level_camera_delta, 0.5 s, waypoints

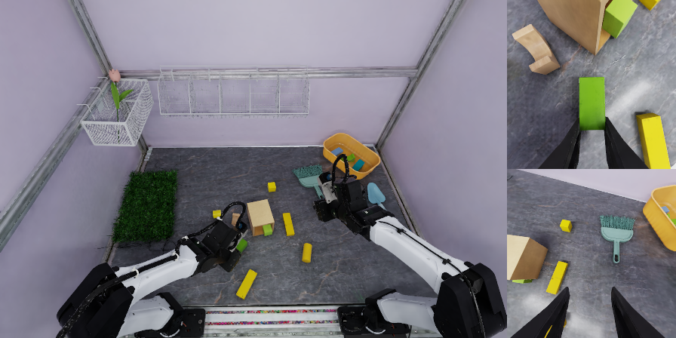R 234 740 463, -24 72 65, 94 0 35, 55. L -72 841 325, 29 89 36, 78 0 -63, 29. Camera 878, 0 77 64, 100 0 0

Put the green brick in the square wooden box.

R500500500500500500501 L561473488502440501489
